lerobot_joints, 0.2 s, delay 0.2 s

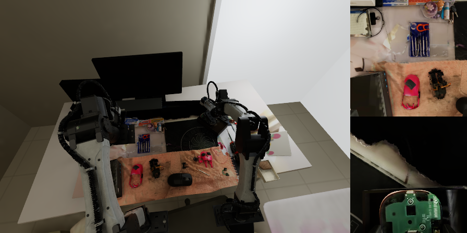R joints -2 126 97 -36 -18 -33, 519 -180 50, 41 29 -86, 57 -82 0, 54. L joints 13 77 98 -84 6 12, 270 258 299, 46 1 -89, 0 -100 -1, 94. Camera -49 63 804, 62 -4 -79, -9 -100 -2
{"right_j1.pos": -2.3, "right_j2.pos": 125.9, "right_j3.pos": 97.1, "right_j4.pos": -36.2, "right_j5.pos": -17.7, "right_j6.pos": -33.4, "right_grip.pos": 58, "left_j1.pos": 13.4, "left_j2.pos": 76.6, "left_j3.pos": 97.8, "left_j4.pos": -84.5, "left_j5.pos": 5.6, "left_j6.pos": 12.0, "left_grip.pos": 100}

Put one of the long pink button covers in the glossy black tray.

{"right_j1.pos": -2.4, "right_j2.pos": 125.9, "right_j3.pos": 95.6, "right_j4.pos": -35.9, "right_j5.pos": -17.7, "right_j6.pos": -33.5, "right_grip.pos": 74, "left_j1.pos": 13.4, "left_j2.pos": 76.6, "left_j3.pos": 97.8, "left_j4.pos": -84.5, "left_j5.pos": 5.6, "left_j6.pos": 12.0, "left_grip.pos": 100}
